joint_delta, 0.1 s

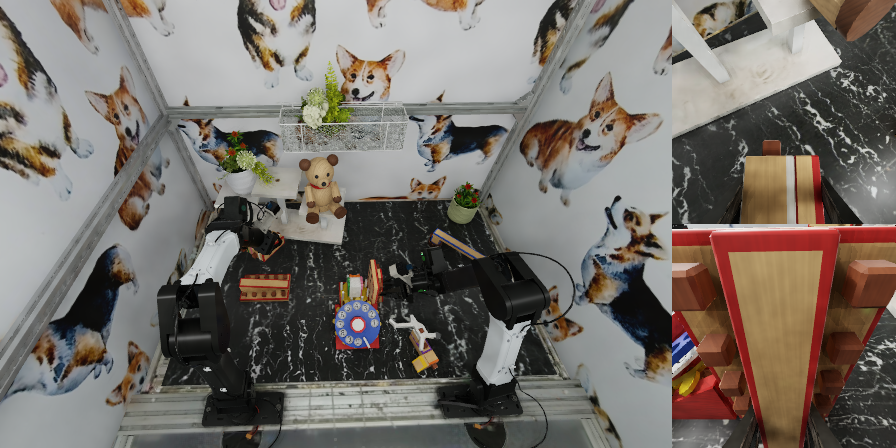R joints 10 111 45 11 -72 -54, 304 -84 66, -1 97 -26, 100 1 0, 31. L joints 3 98 77 -36 24 31, 433 255 170, 52 -38 -76, -59 -81 0, 47. Camera -130 71 884, 65 -2 -76, -3 -100 0

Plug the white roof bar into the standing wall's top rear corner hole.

R500500500500500500469 L461466524434539553455
